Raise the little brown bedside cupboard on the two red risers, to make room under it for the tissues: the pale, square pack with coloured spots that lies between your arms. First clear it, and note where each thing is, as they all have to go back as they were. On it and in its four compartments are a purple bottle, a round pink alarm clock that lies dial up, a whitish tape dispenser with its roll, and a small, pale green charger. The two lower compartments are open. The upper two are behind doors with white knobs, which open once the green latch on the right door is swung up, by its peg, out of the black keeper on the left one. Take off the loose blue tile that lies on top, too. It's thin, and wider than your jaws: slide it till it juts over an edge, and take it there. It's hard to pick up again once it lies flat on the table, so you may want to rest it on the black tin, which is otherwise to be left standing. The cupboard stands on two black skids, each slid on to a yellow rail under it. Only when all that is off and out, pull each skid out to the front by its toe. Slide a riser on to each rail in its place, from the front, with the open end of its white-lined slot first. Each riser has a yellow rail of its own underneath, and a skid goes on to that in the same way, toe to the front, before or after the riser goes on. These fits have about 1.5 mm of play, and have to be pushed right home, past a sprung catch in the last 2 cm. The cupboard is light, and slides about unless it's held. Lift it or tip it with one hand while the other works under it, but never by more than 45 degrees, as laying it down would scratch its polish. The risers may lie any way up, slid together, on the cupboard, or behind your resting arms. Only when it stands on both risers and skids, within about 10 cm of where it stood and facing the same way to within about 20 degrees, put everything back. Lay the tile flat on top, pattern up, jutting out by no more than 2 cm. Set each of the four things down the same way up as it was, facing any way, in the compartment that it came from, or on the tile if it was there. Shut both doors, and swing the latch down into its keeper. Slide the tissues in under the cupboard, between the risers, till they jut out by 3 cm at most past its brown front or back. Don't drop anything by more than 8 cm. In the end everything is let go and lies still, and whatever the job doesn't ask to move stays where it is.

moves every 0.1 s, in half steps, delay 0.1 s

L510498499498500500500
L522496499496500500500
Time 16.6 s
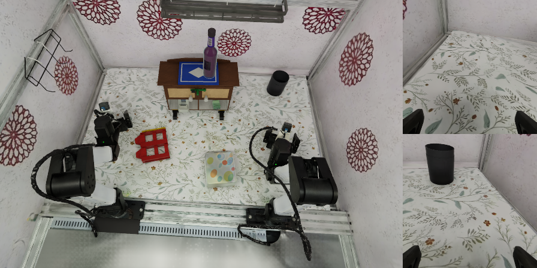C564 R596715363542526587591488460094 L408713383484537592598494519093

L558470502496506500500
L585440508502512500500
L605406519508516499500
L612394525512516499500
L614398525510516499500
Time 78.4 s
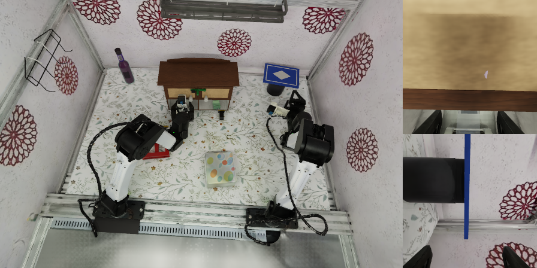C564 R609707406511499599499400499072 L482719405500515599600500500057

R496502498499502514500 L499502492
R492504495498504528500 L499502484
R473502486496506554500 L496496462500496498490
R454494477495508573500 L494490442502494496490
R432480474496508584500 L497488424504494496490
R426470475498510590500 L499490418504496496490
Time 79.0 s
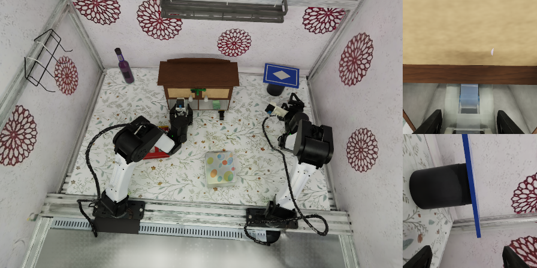C564 R605709403512506599522402503072 L481719399499516599600501501057

R430476473496512592500 L497494418504494496490
R434486468492514595500 L495498418502494496490
R436492468492514595500 L495500418500494496490
R436490466492514595500 L494502416500494498490
R432484470498514590500 L498504432500496500490
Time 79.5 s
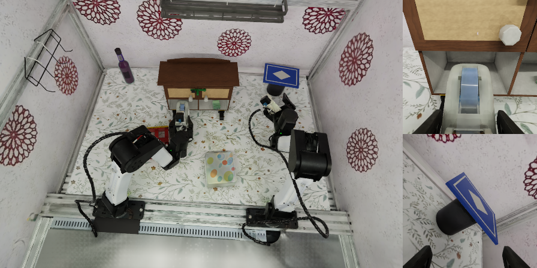C564 R589703399510513599568427503072 L482717381500515599600501500057

R430482471500514586500 L499508448498498500490
R414496478501514576500 L488506473496500502490
R404512480500514568500 L477502487496502502490
R385536484500514558500 L446492496494504504490
R377550486499514550500 L424486499492508507490
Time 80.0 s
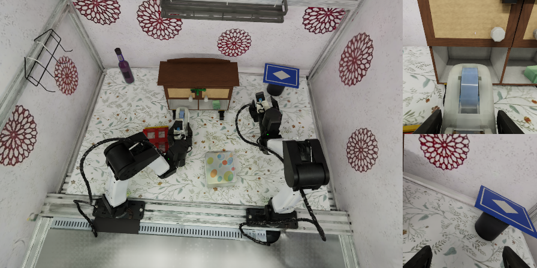C564 R569700395506517598593464500072 L481715372502514599600499498057

R371564490497516546500 L396480503489508509490
R369568495497516544500 L390478503487510511490
R368550501503516544500 L390480499485512511490
R364538505507514544500 L392486497483512513490
R386528503506510536500 L416492500487512511490
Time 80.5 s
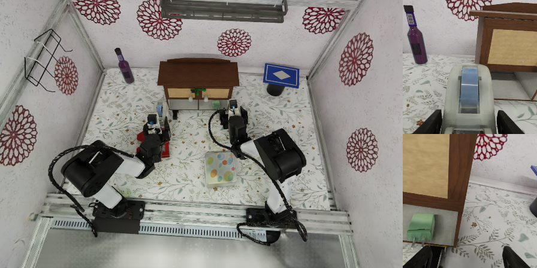C564 R538715393502525597599486502072 L456703373500513599600496500057

R408524504504506526500 L440496502489510509490
R456510503505506518500 L481516519491514509490
R486502505505508512500 L502528536493516509490
R504502504502508506500 L507544582493518509490
R504500504502506506500 L504542622494518506490
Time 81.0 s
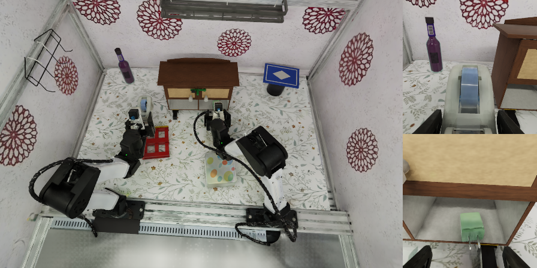C564 R522719393499524597600498502072 L443699375500514599600498500057

R502500504502506504500 L496532657500516504490
R502500504502504504500 L495526665504516502490
L495530667504516502490
L493540663502516502490
L489544663500514502490
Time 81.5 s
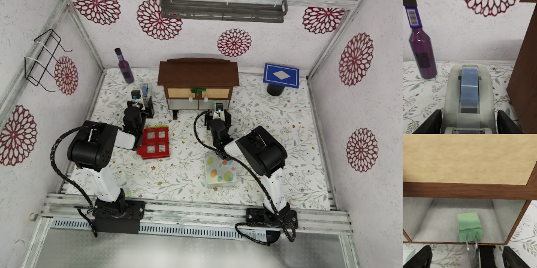C564 R523719393501524597600499500072 L438708405503517599600499497057

L485550661498514502490
L485548633498510502490
L487544607498508502490
L498546558494508502490
L504544532492508503490
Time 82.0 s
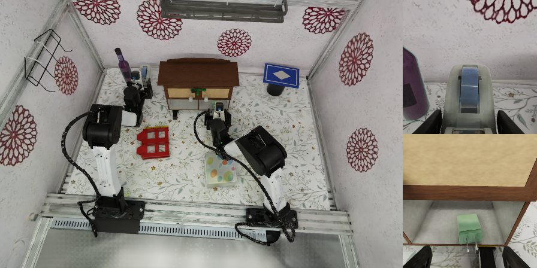C564 R523719393501523597600500499072 L433711433505512599600499496057

L507550512492508503490
L505554510494506502490
L505562512494506502490
L503562512496504502490
L503554512
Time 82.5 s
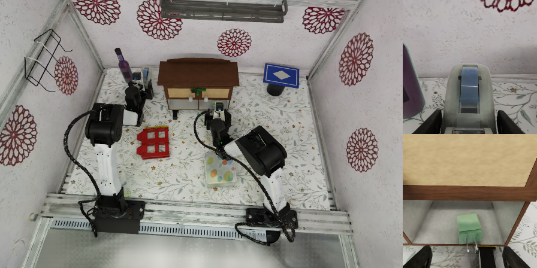C564 R523719393501523597600500499072 L434717434506515599600499494057

L503544512
L503536514504504502490
L503534514506504502490
L501536514504504502490
L503536512504504502490
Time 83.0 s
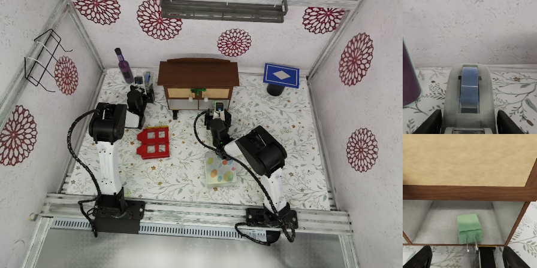C564 R523719393501523597600500499072 L434723434506517598600499494057

L503534512
L501530512504504502490
L503522512504504502490
L501518512
L501514510504504502535
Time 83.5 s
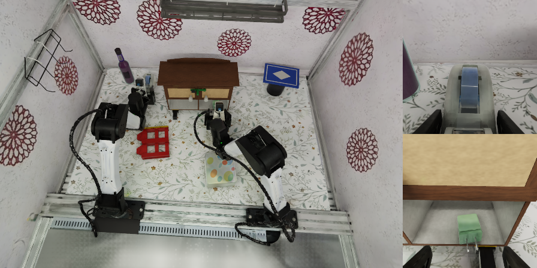C564 R523719393501523597600500499072 L434727434506517598600499494057

L501514510504504500535
L501526508498504500523
L500552502488504503500
L500564498482504503500
L500564496482502503500
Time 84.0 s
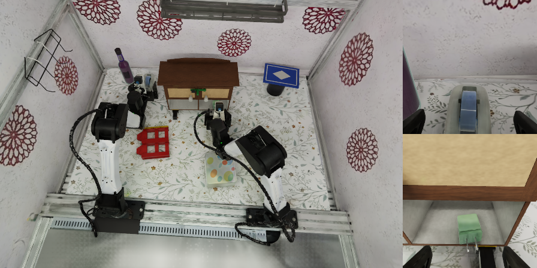C564 R523719393501523597600500499072 L434721436507508599600499493090

L502548496486502501500
L502528498490502501500
L502510500
hold
hold
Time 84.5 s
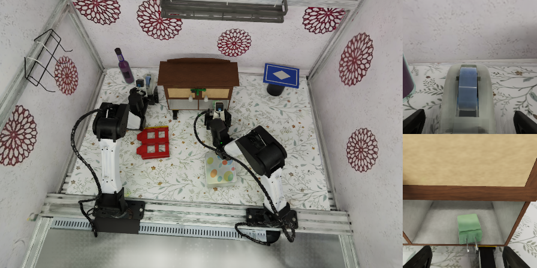C564 R523719393501523597600500499072 L434729435508515598600500492090

L498494500
L498494500
L498494500
L500494500
L500494500
L500494500
L500494500
L500494500
L500494500
L500494500
L500494500
L500494500
L500494500
L500496500
L500496500
L500496500
L500496500
L500496500
L500496500
L500496500
R499510510500496500500 L499488490504500500500
R499520520498492502500 L499482480506500500500
R500522534 L497478450
R505514542502498502500 L495474428
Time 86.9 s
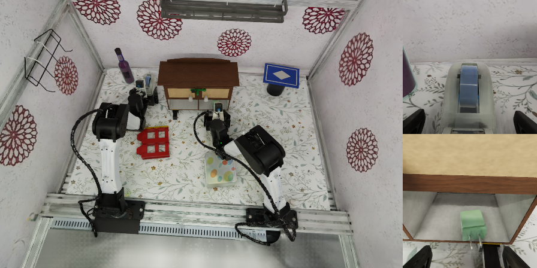C564 R522722394498525597600500502072 L434729433508515599600500492090

R505504548 L495476428
R503502546 L496480440502500500500
R502500538 L498486466
R504500532 L499494482
R505496522 L500496494
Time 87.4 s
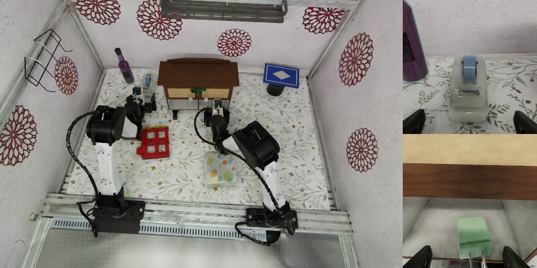C564 R522726401498525597600501502072 L433726422508515598600500492090

R505494514 L500500496
R505492508 L500502496
R505492508 L502502496
R507492508 L500502496
R507492508
R504494506
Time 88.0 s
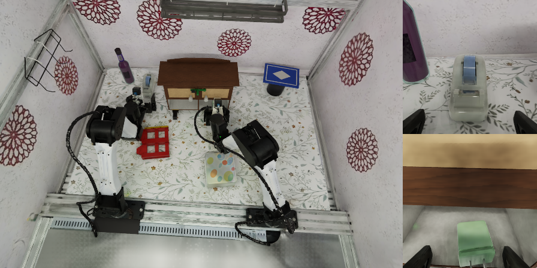C564 R522726403497525597600501503072 L433726421508515599600500492090

R504494504
R500496504
R500498502
R500498502500500500460
R502500500500500500460
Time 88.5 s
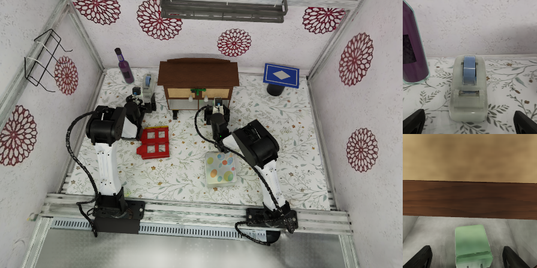C564 R522725404498524597600501502072 L433725421508515599600500492090

R500500500500500500470
R500500498500500500489
R500500498500500500490
R500500500500500500491
hold
R500498498
R500496498
R500490498
R500482498
R500480498
R500478498
R500478498
R500478498
R500478498
R500478498
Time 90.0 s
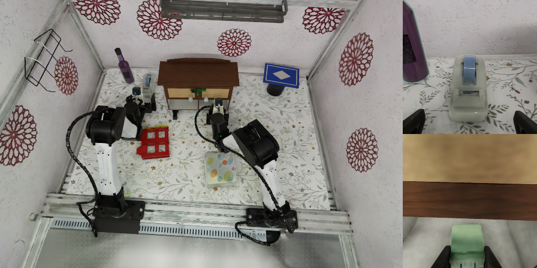C564 R522725404498524597600501502033 L433725421508515599600500492090

R500478500
R500482500
R500490500
hold
hold
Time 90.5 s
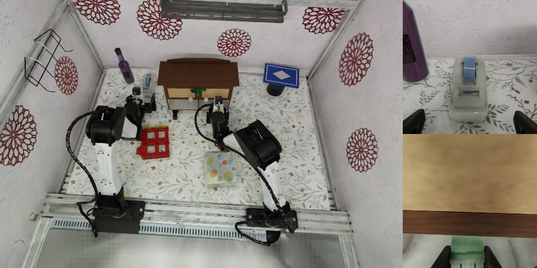C564 R522722404498524597600501502033 L433725421508515599600500492090

hold
R501498488
R501494478
R501486452
R500472434
R511460425
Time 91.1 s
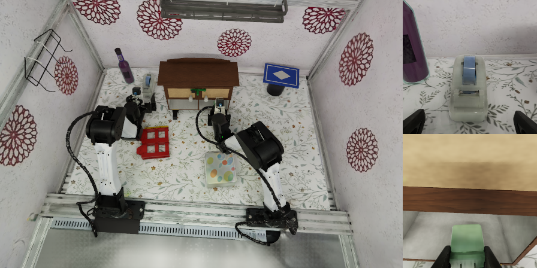C564 R524723399498526596600499502033 L433725421508515599600500492090

R521450428506504506490
R559446450504506504490
R588448468502506502490
R617446486500506502490
R642450499498508500490
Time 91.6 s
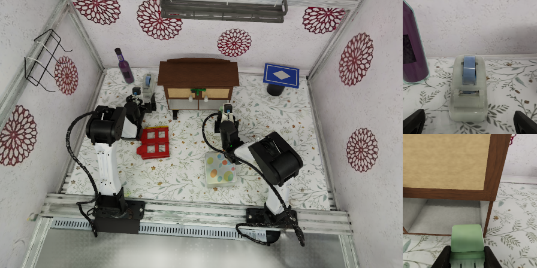C564 R534712387499524597600500501033 L433725421508515599600500492090

R644458503498508498490
R640464503500506498490
R637490505500506498490
R639510509502508498490
R639536513502512496490
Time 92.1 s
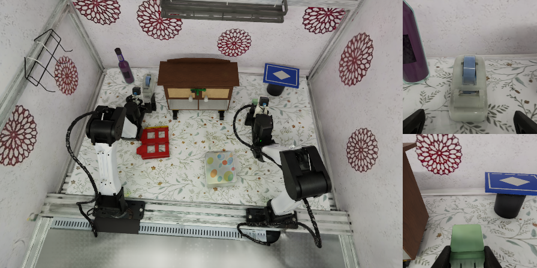C564 R569701388512521597599501487033 L433725421508515599600500492090

R639546517504514496490
R639562517502514496490
R643564517502516498490
R646554521504516498490
R646544528508516497490
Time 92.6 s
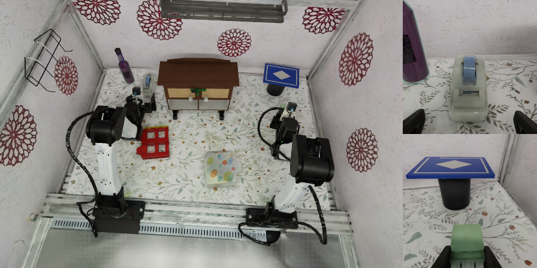C564 R602714388529525592595500470033 L433725421508515599600500492090

R628536528510514495490
R608538523508512495490
R563538518506506496490
R529536516506502498490
R505536514
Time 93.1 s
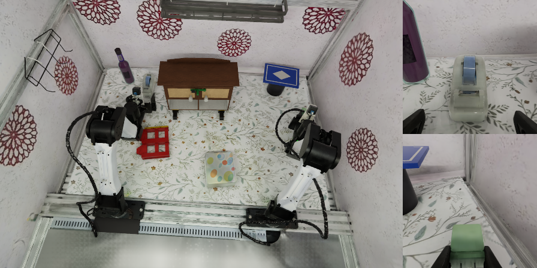C564 R627722390541523588591499458033 L433725421508515599600500492090

R499536510
R499536508502496498490
R499534508
R499528508
R499522510
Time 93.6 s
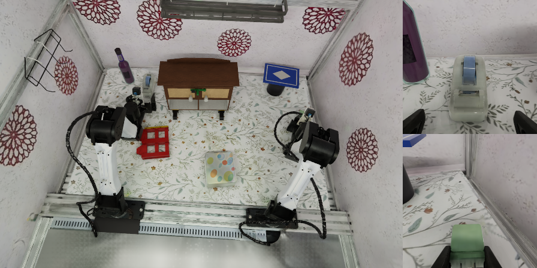C564 R627728390541524588591499458033 L433725421508515599600500492090

R499516508
R499512508
R499512508502498500538
R498514506500498500538
R498516506500498500524
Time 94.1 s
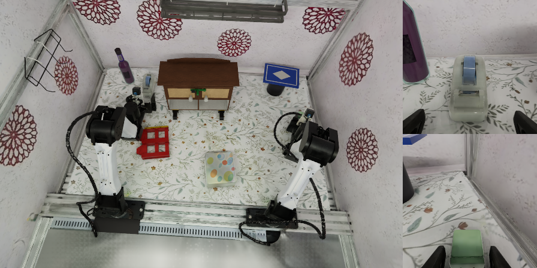C564 R627729391541522589591499459057 L433725421508515599600500492090

R498518502
R498516500
R498506500
hold
hold
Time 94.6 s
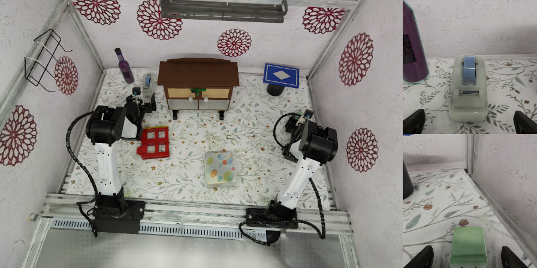C564 R627731391540523589591499459069 L433725421508515599600500492090

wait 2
R495494490
R493490482
R479472459500502498500
R468452440502502494500
R444432440503498482500
R423418455506492470500
R390420475505486458500
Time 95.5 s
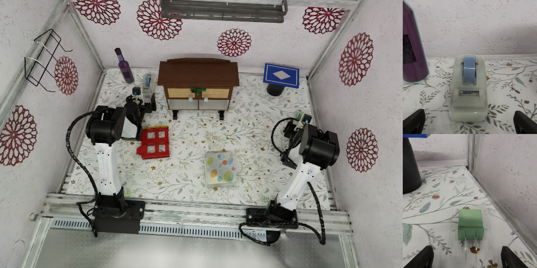C564 R621727382539523589592495461069 L433725421508515599600500492090

R371430486501482450500
R359436493500482446500
R357436495498482444500
R361440493498482442471
R363444491496482442471
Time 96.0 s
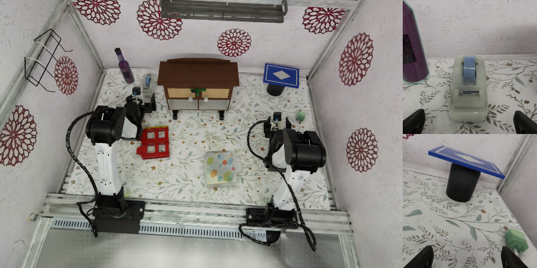C564 R590716382526514596592468480063 L433725421508515599600500492090

R365452491494482442485
R365462491490482441500
R363466493490482441500
R364462499490482441500
R362460499492480440500
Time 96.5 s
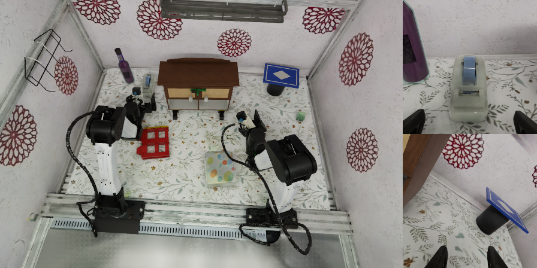C564 R557706383508507599578437498041 L433725421508515599600500492090

R362460499492480438500
R362464497492480438500
R360466497490478437500
R360462497492478438500
R360456497494478442500
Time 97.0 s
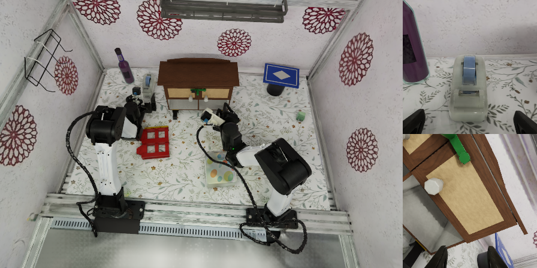C564 R527697384491507599554416510041 L433725421508515599600500492090

R386454497497482458500
R410460498500486470500
R458490497497496480500
R486512497493500484500
R500524498491504489500
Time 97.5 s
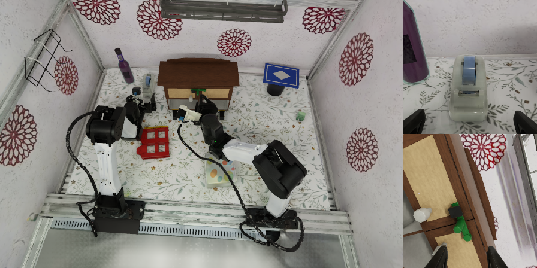C564 R502684384478506597533407513041 L433725421508515599600500492090

R502520498493504492500
R502514498496504494500
R502510498496502496500
R500506498
R500504498
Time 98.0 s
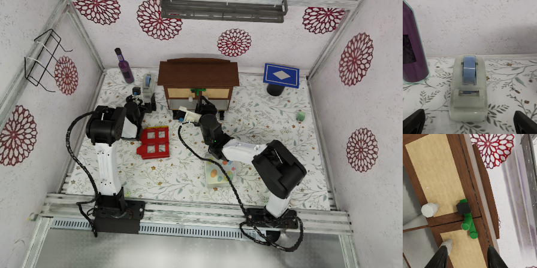C564 R503687384479510597529406516041 L433725421508515599600500492090

hold
R498496500
R498494500
R498494500
hold
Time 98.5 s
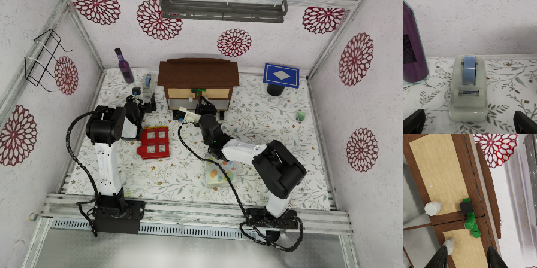C564 R503688384480511597528406516041 L433725421508515599600500492090

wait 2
R498498504
R499500510
R496500524
R492506537500502500500
R491512547
R494516555
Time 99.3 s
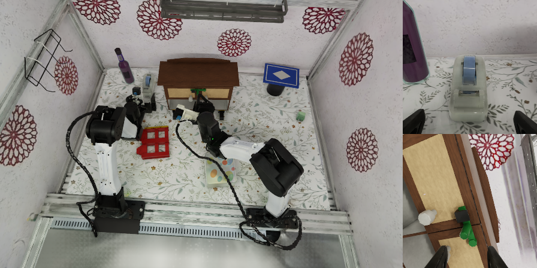C564 R500686387480509597530406515041 L433725421508515599600500492090

R499516546498502500500
R500514538
R499514520
R501512512
R505510508498498498475
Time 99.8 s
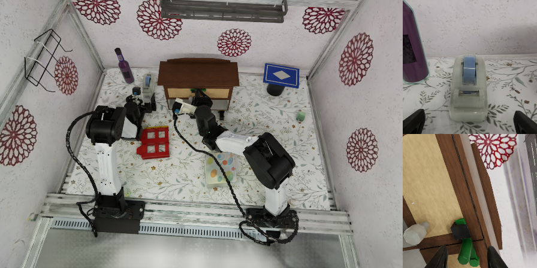C564 R499687393482509598531406514041 L433725421508515599600500492090

R505510508498498498475
R505510508498498498486
R504510506
R502508504
R500504502
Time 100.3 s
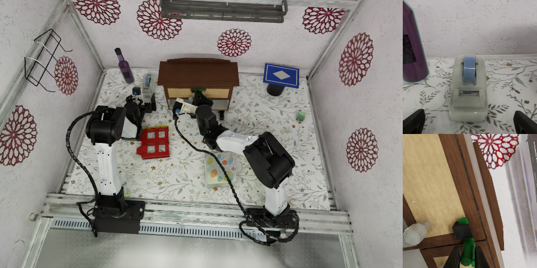C564 R500688394481509598530406515016 L433725421508515599600500492090

R500498500495502518500
R502494500490504537500
R504486500486506559500
R508476501483508573500
R514470501481508581500
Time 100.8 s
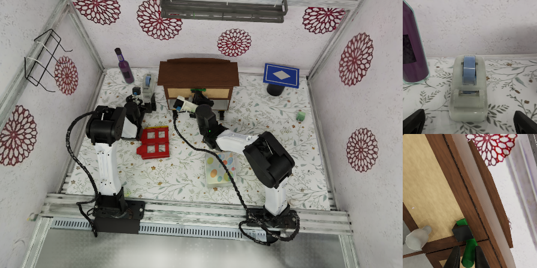C564 R500688395481511598545413518016 L433725421508515599600500492090

R520462499482508585500
R524456496484508587500
R526446494488508589500
R532444494490510591500
R540448495490512591500
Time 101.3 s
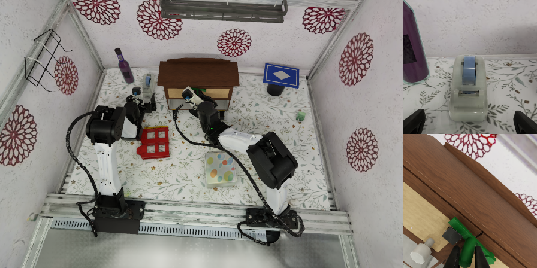C564 R501688396479514597580446526016 L433725421508515599600500492090

R548458495488514587500
R554472496488514585500
R550484497490514565500
R544492497493512547500
R530490492498508528500
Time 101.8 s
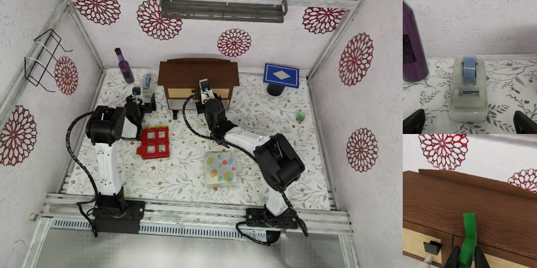C564 R507685396479513597597490522016 L433725421508515599600500492090

R519482491501506518500
R515478489503504512525
R515476491505504508525
R515478491504504506513
R513478489504502504500
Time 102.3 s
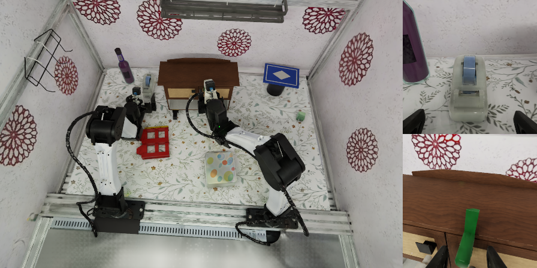C564 R509686397480514597598499520040 L433725421508515599600500492090

R509476491504502504500
R506480496
R506490494
R503500490
R507502478
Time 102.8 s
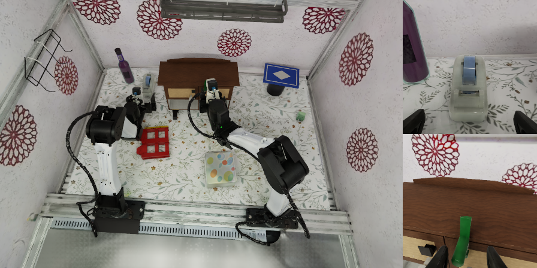C564 R510683395481511597598501520040 L433725421508515599600500492090

R506498466
R507494453
R505492448
R499492454
R496496464
